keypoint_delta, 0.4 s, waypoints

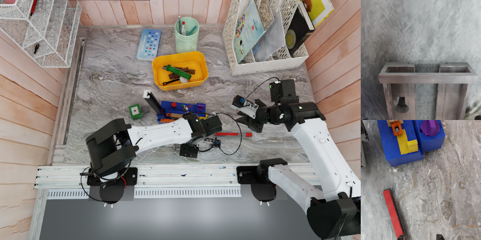R 217 682 227, -53 82 22, 38 0 92, 26. L 31 786 147, 0 100 0, -14 0 -99, 83. Camera 808, -1 95 30, 100 1 0

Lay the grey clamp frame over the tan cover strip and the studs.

R500501500501500501501500501 L502500498501500510499500490
